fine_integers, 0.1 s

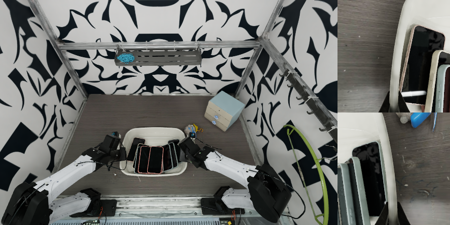R 240 -146 63, 48 12 -87, -7 -98 -18, 8. L 248 202 63, 46 -14 -87, 4 -98 18, 8. Camera -128 -42 885, 63 -1 -78, -2 -100 0
23999,-14558,6254,-28894,1691,-7298,833,24779,20199,6289,28909,1166,7083,831

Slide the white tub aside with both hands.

23847,-15161,6538,-28908,678,-7763,0,24139,19681,6937,28803,790,7872,52
